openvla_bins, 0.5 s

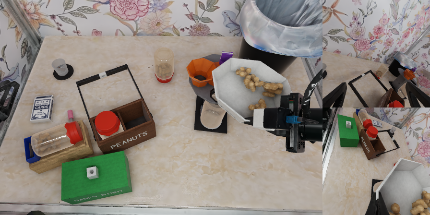R 182 28 458, -75 0 67, 8 -99 9, 3. L -374 -52 562, 53 -77 36, 68 12 -73, 92. Camera 710, -2 -51 -86

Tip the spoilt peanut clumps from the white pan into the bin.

141 71 126 124 134 160 0 128 128 128 128 128 128 245
